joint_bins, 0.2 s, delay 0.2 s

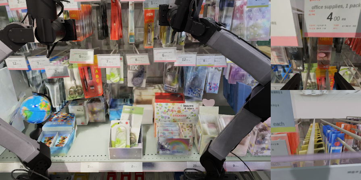R joints 57 67 98 -16 59 -13, 261 -172 590, 99 -4 12, -5 -100 0, 60. L joints -65 56 93 -39 -68 -4, 219 220 539, 100 6 -1, 6 -100 1, 59. Camera -517 -37 609, 92 1 -39, 0 -100 -1

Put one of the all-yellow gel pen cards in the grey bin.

128 128 128 129 129 127 166 128 127 127 130 128 129 166
